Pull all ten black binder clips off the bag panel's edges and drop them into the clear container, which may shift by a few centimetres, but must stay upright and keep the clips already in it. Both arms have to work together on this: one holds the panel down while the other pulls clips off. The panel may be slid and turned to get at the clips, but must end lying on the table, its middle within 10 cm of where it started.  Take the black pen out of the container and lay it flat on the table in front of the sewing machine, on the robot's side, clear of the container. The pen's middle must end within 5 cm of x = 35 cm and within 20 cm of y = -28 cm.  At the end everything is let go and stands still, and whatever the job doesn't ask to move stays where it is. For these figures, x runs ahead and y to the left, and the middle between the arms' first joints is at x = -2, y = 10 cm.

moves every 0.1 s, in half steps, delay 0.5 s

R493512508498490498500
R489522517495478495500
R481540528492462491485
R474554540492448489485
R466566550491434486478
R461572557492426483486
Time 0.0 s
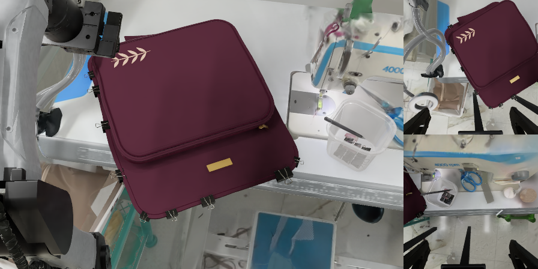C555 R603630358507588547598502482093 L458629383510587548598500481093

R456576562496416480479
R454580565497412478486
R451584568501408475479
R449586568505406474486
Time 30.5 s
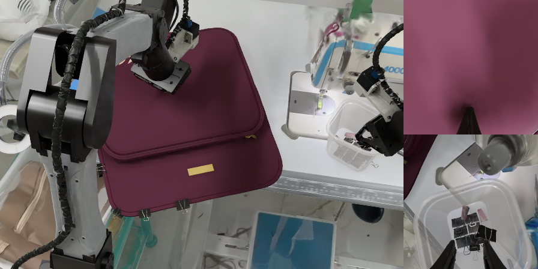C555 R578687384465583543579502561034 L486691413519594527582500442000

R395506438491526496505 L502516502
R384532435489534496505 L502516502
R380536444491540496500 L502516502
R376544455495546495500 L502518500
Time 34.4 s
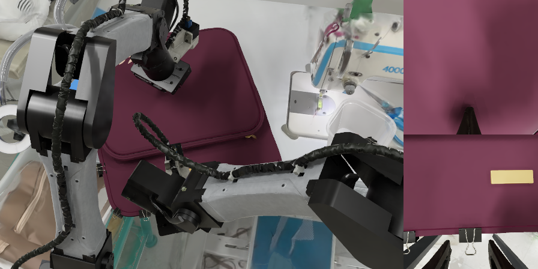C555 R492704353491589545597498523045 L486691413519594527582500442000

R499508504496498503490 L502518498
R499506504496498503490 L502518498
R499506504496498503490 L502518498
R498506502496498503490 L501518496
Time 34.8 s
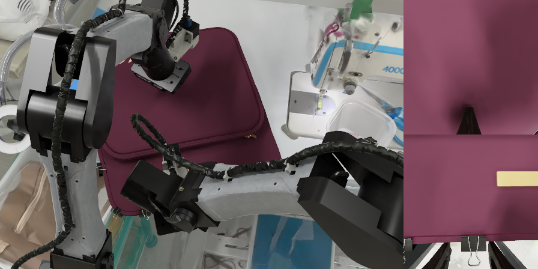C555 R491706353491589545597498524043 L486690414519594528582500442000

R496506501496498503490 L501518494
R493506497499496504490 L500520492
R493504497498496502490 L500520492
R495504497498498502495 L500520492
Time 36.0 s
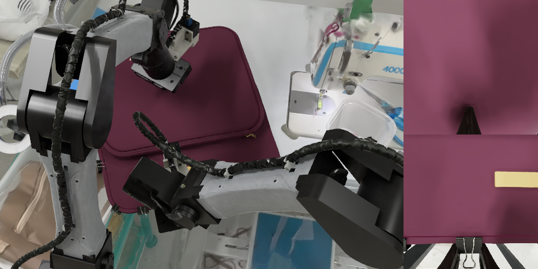C555 R491706355490589545597498525024 L486690415520593530582501442000

R514488440 L500518490492500500500
R517488433492500500500 L500518490492500502500
R520480441 L500518490492500500500
R543454489502504498500 L500518490492500500500
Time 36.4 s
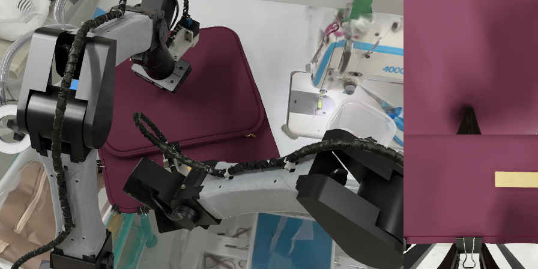C555 R491706355490588546597498525024 L486690415520593530582501442000

R563434526508504498500 L499518488492500502500
R592412556512502498500 L499518488492500502500
R614404574515498495500 L500518490492500500500
R634398582517490494500 L500518490492500500500
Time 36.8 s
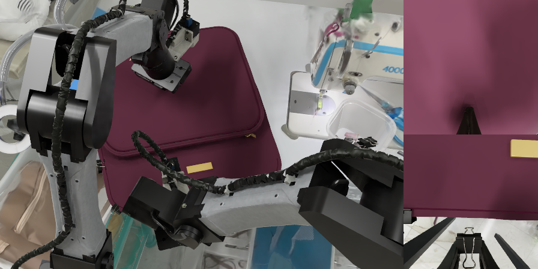C555 R491709345487590542596501529024 L486690415520593530582501442000

R646396582519484494500 L500518490492500502500
R659400577519478494500 L500518490492500502500
R662402570517474494500 L500518490492500500500
R666410559515470493500 L500518490492500500500
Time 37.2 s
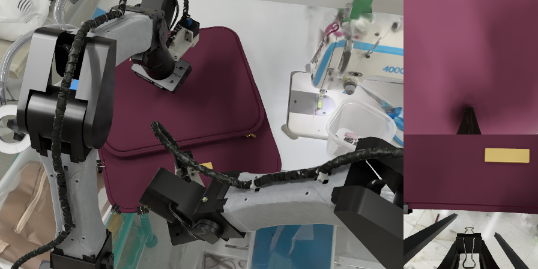C555 R500700351485588545596503527024 L486690415520593530582501442000

R668420548512466491500 L500518490492500502500
R664440531508462490500 L500518490492500502500
R657456518504458491500 L499518488492500500500
R635472508501454494500 L500518490492500500500
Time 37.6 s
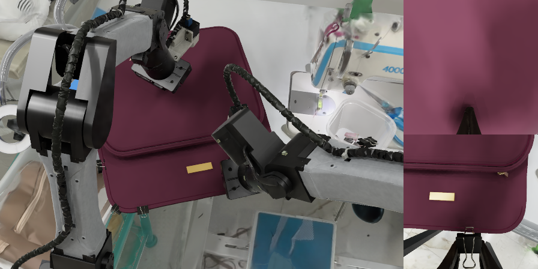C555 R525685367481583552596503529024 L486690415520593530582501442000

R617476510499454496500 L500518490492500502500
R584496513497454496500 L500518490492500502500
R565522509491458498500 L500518490492500500500
R535546503487462497500 L500518490492500500500
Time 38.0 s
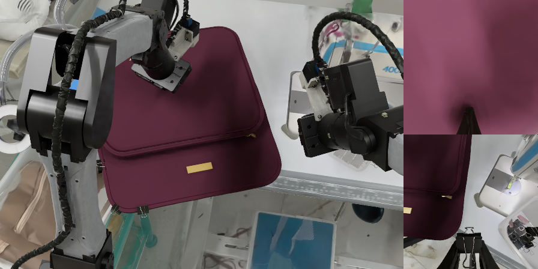C555 R555674378478579557593500536024 L486690415520593530582501442000

R516554501487468497500 L500518490492500500500
R501530496491478496500 L500518490492500502500
R499504494495488497500 L500518490492500500500
R499482496502494498500 L500518490492500500500
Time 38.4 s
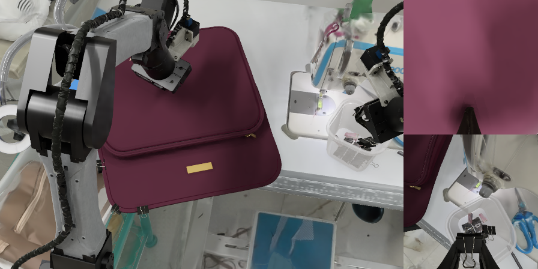C555 R576674384471579554587499549024 L486690415520593530582501442000

R499480496 L500518490492500502500
R501482494 L500518490492500502500
R501482494 L500518490492500500500
R500484492 L500518490492500500500
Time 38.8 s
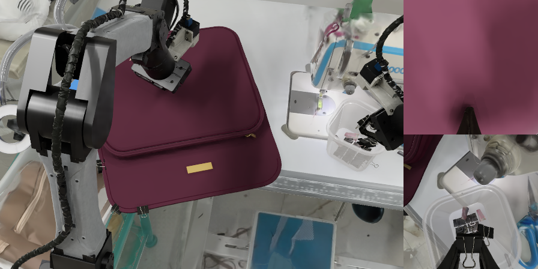C555 R578684385466583544580501560024 L486690415520593530582501442000

R500486492 L500518490492500502500
R500490492 L500518490492500500500
R501492494 L500518490492500500500
R502496498 L500518490492500502500
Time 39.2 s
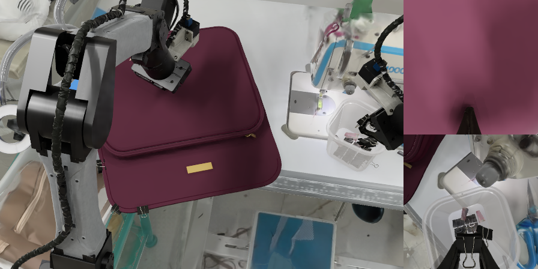C555 R578683385466583545579500561024 L486690415520593530582501442000

L499518488492500502500
L500518490492500500500
L500518490492500500500
L500518490492500502500
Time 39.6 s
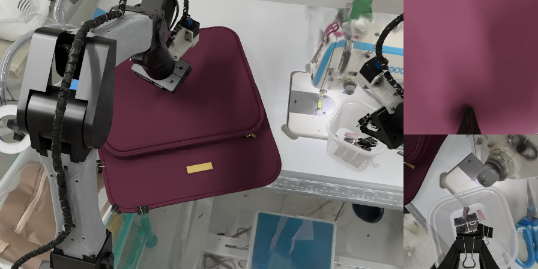C555 R578681384466583544579500561024 L486690415520593530582501442000

R497518507 L500498490492500502500
R494534511 L500478490492500500500
R494546511 L500454490492500500500
R493560508 L500434490494500499500
R492560502494502501515 L498428470496494499506
R492548502494502501515 L494422452500488498506
R494528499496502501511 L491428426505476497511
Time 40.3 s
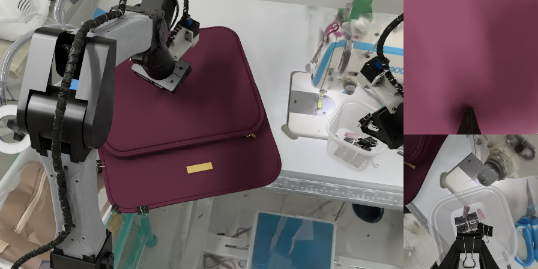C555 R578681385466582546579499561024 L486690415520594529582501442000

R497518496 L485438407509468496509
R499496488494502501500 L478468388511458496514
R503474483492502502500 L476486386514450497509
R499448478499504504500 L474504387516444497514
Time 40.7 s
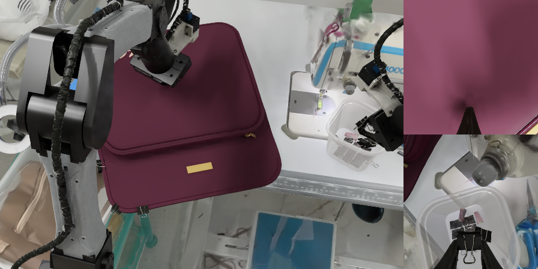C555 R578685386466582546579498561038 L486685411519595525582499443002

R493426477507508505500 L475508393520440496509
R465440469509514506495 L473516393523436495514
R439462464508518507495 L471522392523434495509
R403506465499524504490 L470528396523434495511
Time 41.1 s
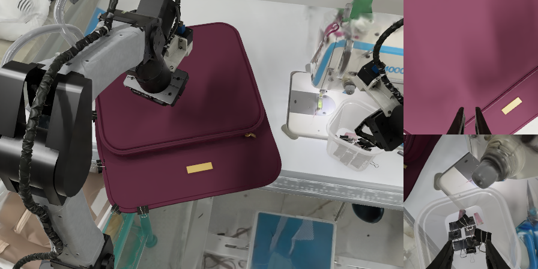C555 R578685386466582545579499561039 L484682391515595527590498456019

R388536474494530501490 L469530400522432495506
R380556495489538498490 L466532407520432498500
R382562513489546496490 L461532412516434499500
R383570529489550494490 L459524431516438499500
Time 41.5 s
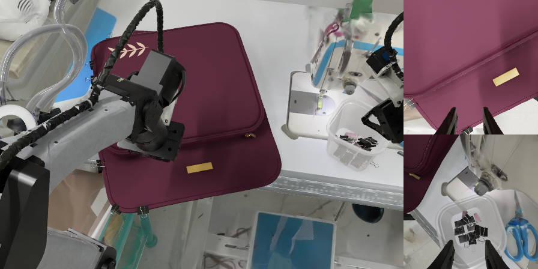C555 R574671383466577554581495558035 L481689367507594534597501477036

R387582538486554493490 L458518446516442499500
R396574549490552492492 L466502474516452499500
R399560554495550495494 L471492496514462497500
R417550550497544496495 L475488509512472499500
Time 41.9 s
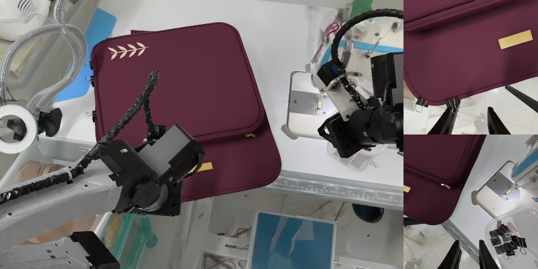C555 R549675377467579551583499555020 L481697348500592540600501496042

R431548541495538497500 L482488510508484500500
R469536527499530496500 L484488510507490503500
R495526515499522494500 L486488509507494505500
R513520505501516494500 L488490509505496505500
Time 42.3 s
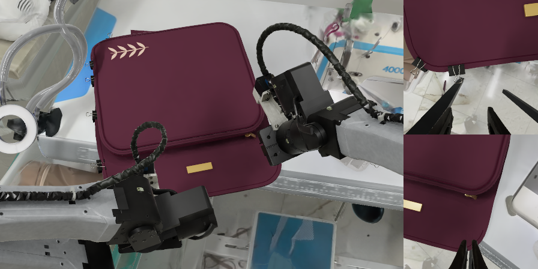C555 R528689380478587545590501543004 L478700340495590543599499514042

R513516505502512491500 L493490506
R511518506502508491500 L499492504
R511518506502508491500 L505494503
R509518504501506494500 L507494503
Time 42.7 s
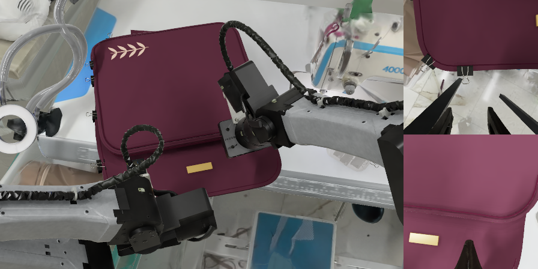C555 R518693384482587545595503532000 L477700340492589544598499520042

R505512503 L509494502
R500506502 L506496501
L504498501
hold
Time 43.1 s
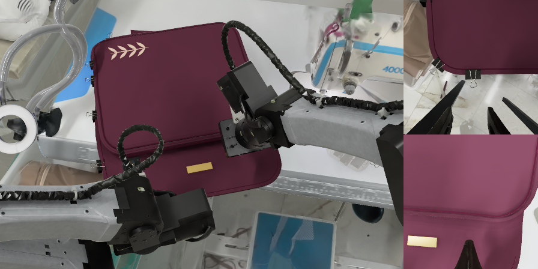C555 R519693384484587546596502529000 L475699341489588545598501521042

hold
hold
hold
hold
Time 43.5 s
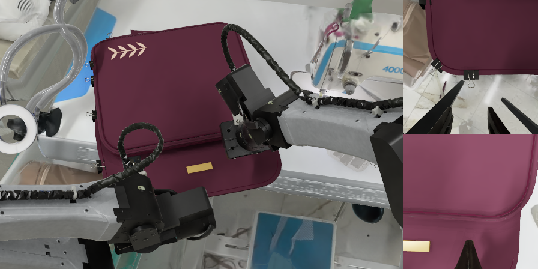C555 R520695385487588546596500527000 L476699341490588546598500521042

R502504498 L498506511
R502506498 L496512521
R504510499 L495522534
R504512499 L496530540500504498500
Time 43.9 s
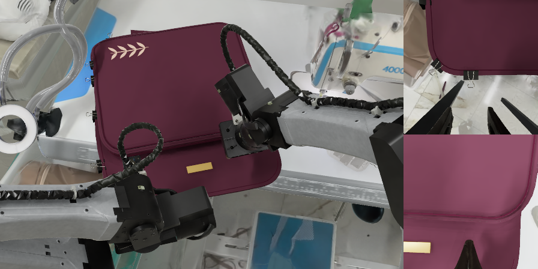C555 R519695385487587547596500527000 L476699341490588546598500522042

R506516501 L497534535498508498500
R508518500 L503532532497510496500
R508518500 L509534523499512496500
R508518500 L509540514497512496500
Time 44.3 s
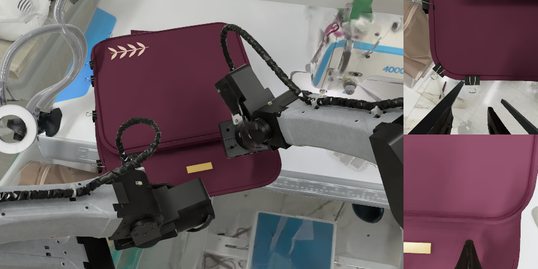C555 R519695385486587547596500527000 L475699345488588546597500525042

R509518502 L511536504497510496500
R511518504 L511528502499506496500
R511518504 L512518499499506494495
R511516502 L510516498499504494495
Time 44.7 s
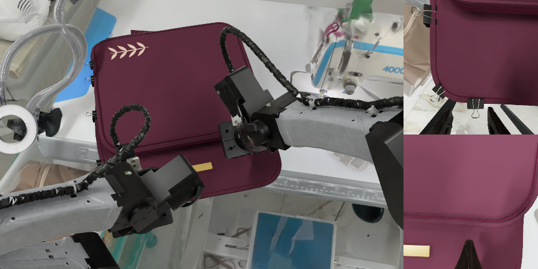C555 R519697385487587547596500527000 L472702351487588546597500526042

R508514500 L508514498499504494490
R506514501 L505514495499502496490
R505512505 L505506493499502496490
R504510507 L504496491498502498490
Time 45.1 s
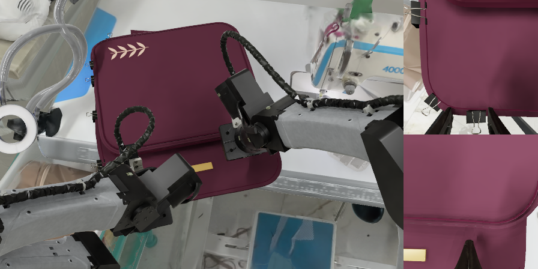C555 R520699386487587547596500527000 L472705351487588545597502523041

R508506519 L511494494498496498490
R508500529 L520496496498492500490
R514494548 L544496505498482498490
R520490557 L562494513500474498495
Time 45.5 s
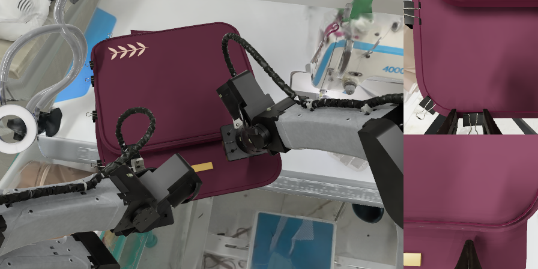C555 R520700387487587547596500526000 L473706352489588546597500522027

R529490570 L585494525504464497495
R533490579500494502500 L597494533505456497495
R532490585500492500500 L604496535505450497505
R530492586500492500500 L604496537505448497500
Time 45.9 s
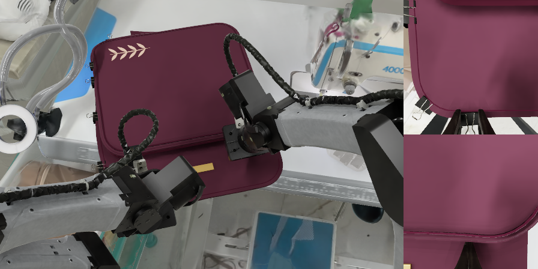C555 R522702390488588546597499526000 L476706351489589545597500523020

R524492573498490500500 L591496534504452497500
R519494563498490502500 L578496531504456497500
R511496543496492503500 L553498519502464498500
R506496529496492501500 L539498512502472498500
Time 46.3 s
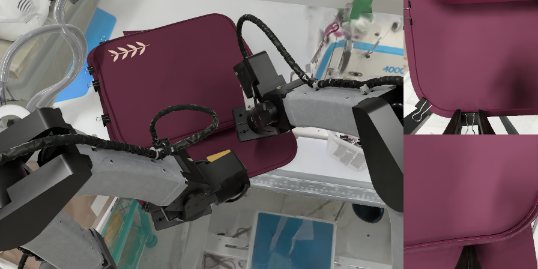C555 R528702402489587547597499524000 L492706356481589542592501538020

R509476504496492501500 L521498504502482498500
R515452485496494501500 L510498498500488498500
R511436465496488503500 L505498497500492498500
R507416454498484502500 L505500497500494500500
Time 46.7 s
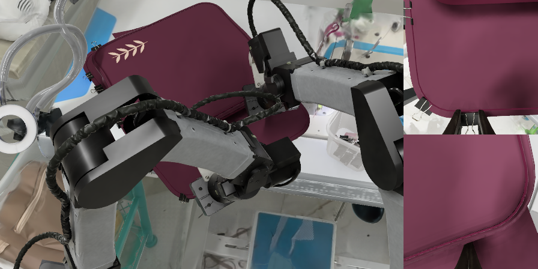C555 R533701414489587548597499525000 L506706363473588539583501556020

R479410459501478504500 L507500496500494500500
R453418471501472504500 L507500496
R426440489498468502500 L505500497
R404446500496462503500 L501500496
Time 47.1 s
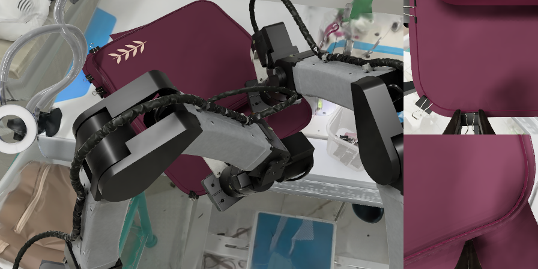C555 R534701414489589545596498526000 L508705364472588537580500560020

R396462512496462501500
R400490511492464500500
R417514505487470497500
R429520503487474497500
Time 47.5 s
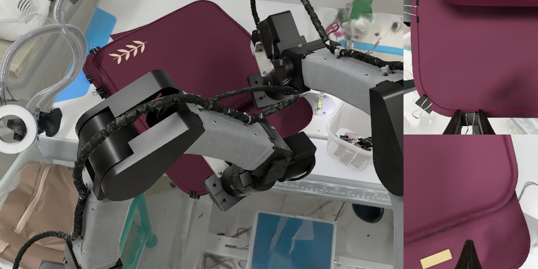C555 R530690411484588545594499535000 L509705364471588537578500562020

R460524494489482498500
R483528489492488500500
R499532484494492499500
R501538485494494499500
